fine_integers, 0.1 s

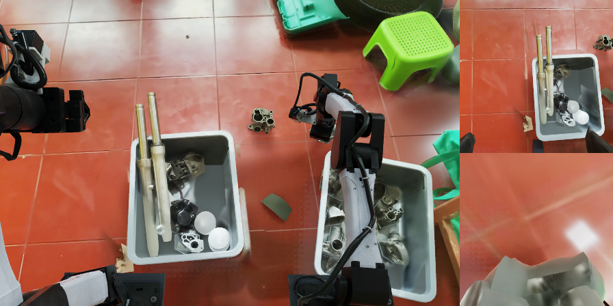R 545 -315 40, 15 -18 -97, 92 -33 20, 70. L 278 296 561, 49 -1 -87, 2 -100 2, 92. Camera -26 4 1056, 43 0 -90, 1 -100 1
54454,-31485,3963,23806,16621,263,7000,27826,29578,56136,30235,419,7946,9180

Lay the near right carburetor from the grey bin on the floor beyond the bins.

56251,-30803,4448,23328,16867,867,2959,27836,29578,56154,30231,419,7960,9180
